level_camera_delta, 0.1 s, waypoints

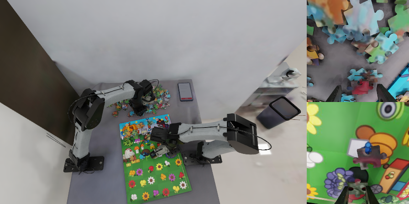R 82 860 218, 0 100 0, -47 0 88, 25. L -95 855 444, 0 100 1, 56 0 -83, 51. Camera 876, -1 86 51, 100 1 0

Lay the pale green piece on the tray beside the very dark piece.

R500500500500500500495 L498502498499499501501
